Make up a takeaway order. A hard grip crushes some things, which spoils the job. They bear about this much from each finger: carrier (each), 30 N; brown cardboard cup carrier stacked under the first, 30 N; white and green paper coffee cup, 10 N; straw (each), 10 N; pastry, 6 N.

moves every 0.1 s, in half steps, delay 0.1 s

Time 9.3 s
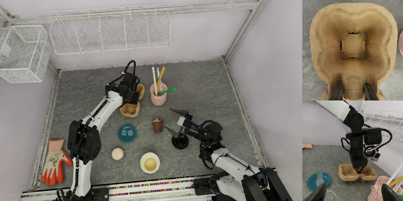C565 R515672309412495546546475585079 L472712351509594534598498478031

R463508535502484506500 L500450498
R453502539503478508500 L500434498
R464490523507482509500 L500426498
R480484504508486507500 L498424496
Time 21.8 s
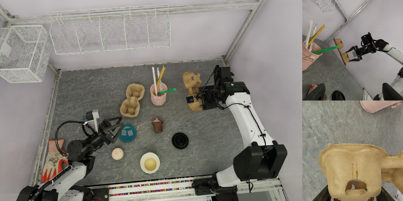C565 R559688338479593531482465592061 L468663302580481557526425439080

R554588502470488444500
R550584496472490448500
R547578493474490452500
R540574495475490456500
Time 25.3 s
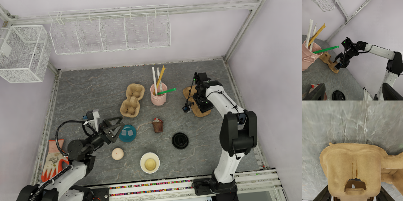C565 R569717341520597511461498592061 L468663302580482557526425439080

R500498506
R500498506
R500498506
R500498506
R500498506
R500498506504500500516 L483492509498500502500
R500498506504500500516 L469482518496502504500
R500498506504500500510 L448472528492502505500
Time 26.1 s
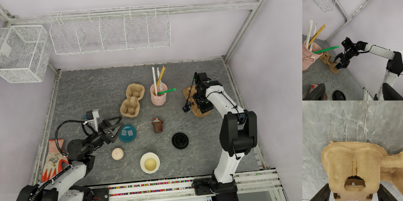C565 R569717341520597511461498592071 L467663303580482557527426438080

R500498506 L440466530490508505500
R500498506 L452474519486510505500
R498484502 L454480519482514505500
R496470500 L452484519478516504500
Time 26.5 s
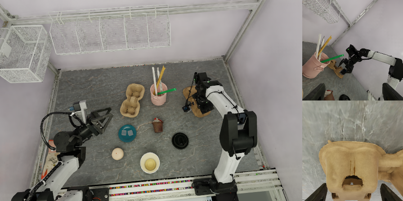C565 R569717342520597512461497592075 L456656310580484558530428438080

R496460498 L448482522480514504500
R494446498 L444484526478512502500
R494438494 L446490528474514502500
R495436492 L446492528474512500500
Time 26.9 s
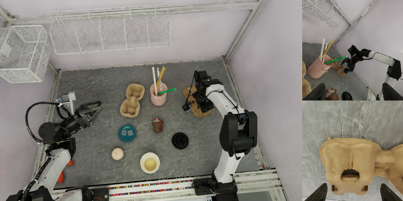C565 R569714342520597512460497592075 L447649315582488556531428439080

R472438476502508504500 L467500516478510498500
R449442462502514506500 L490512501480508497500
R428454448501518508500 L502518494480508497500
R420462446501520510500 L502516496484504495500
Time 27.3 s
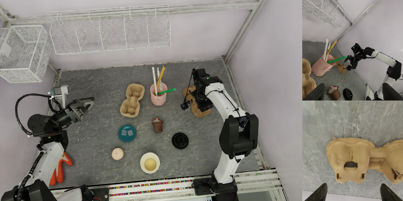C565 R564708340519597512462496592075 L441647318584492553530425441080

R422472444501522510500 L500512498486502495500
R445484452499520510500 L500508500490500497500
R446492448497520510500 L500508500490500497500
R442492446495522510500 L500506500492500497500
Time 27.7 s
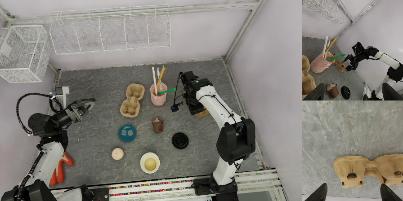C565 R552704335517598513467493594075 L441648318585493552529423444080

R428490440497522512500
R438490447497518510500
R440490447497520510500 L500496498
R440490447497522510500 L500496498
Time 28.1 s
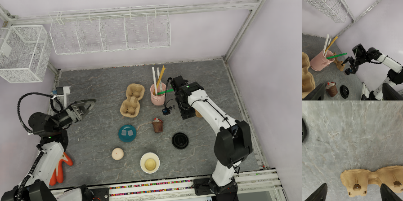C565 R541704329514598512472492596075 L441649318585494553528421446080

R430490441497524512500 L500496498
R442490448497520512500 L500496498
R444490448497522512500 L500496498
R442490448497524512500 L500496498
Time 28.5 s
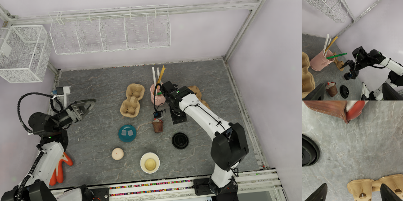C565 R530704323512599512479491597075 L441649318585494553528420446080

R432490443497524512500 L500496498
R442490450495520510500 L500496498
R441490452495522512500
R439488455497524512500
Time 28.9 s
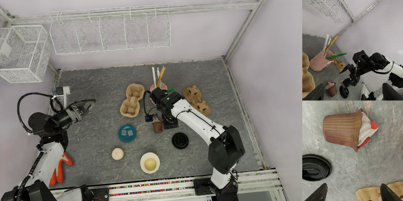C565 R520704316509599511485491598075 L441649318585494552528421446080

R425488452497526514500
R433488459497520512500
R433494461495522512500
R435502459493526510500
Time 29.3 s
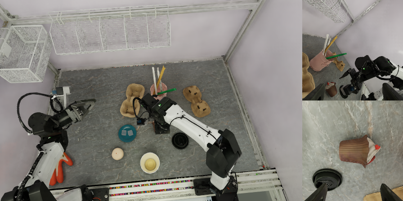C565 R509702310505599511493489599075 L441649318585494552528421446080

R423506454493526510500
R435506457493522508500
R435504457493522510500
R435504459493524510500
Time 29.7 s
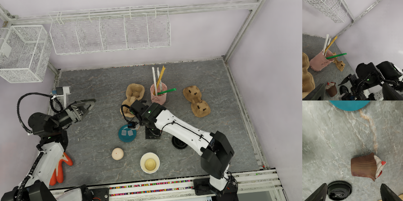C565 R499702303502599511500489599075 L441649318585494552528421446080

R423504454493524510500
R435506459493520510500
R435508457491522509500
R435508459491524509500
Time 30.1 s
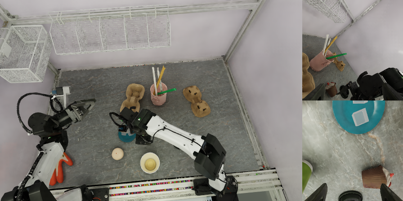C565 R488702297499599510508490599075 L441649318585494552528421446080

R421508456493524510500
R435508459493518510500
R435510455493518508500
R435510457493522510500
